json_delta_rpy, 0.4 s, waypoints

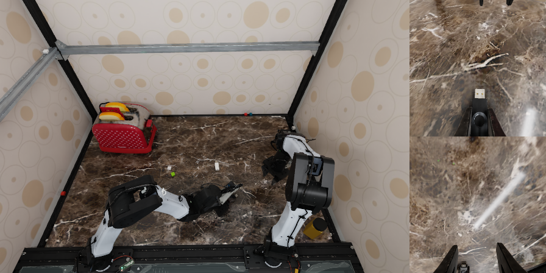R 291 -351 59, -8 12 -99, -84 -54 1, 46. L 224 -176 13, 41 -74 -54, -88 -48 0, 17. Camera -147 -57 867, 65 -1 -76, -2 -100 0

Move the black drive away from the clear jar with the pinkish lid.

{"right": {"rotation": {"roll": 0.1, "pitch": 0.0, "yaw": 0.0}}, "left": {"position": {"x": 2.0, "y": 1.6, "z": 0.0}, "rotation": {"roll": 0.2, "pitch": 0.0, "yaw": 0.4}, "grip": 0.11}}
